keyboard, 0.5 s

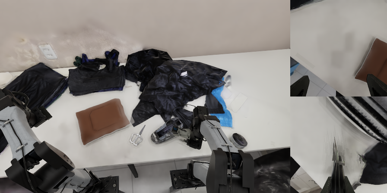R 219 803 260, -4 100 -1, 38 2 93, 19. L -494 625 291, -23 95 22, 69 0 72, 89. Camera 837, -2 82 57, 100 3 0

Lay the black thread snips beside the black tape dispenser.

R> f8 x19
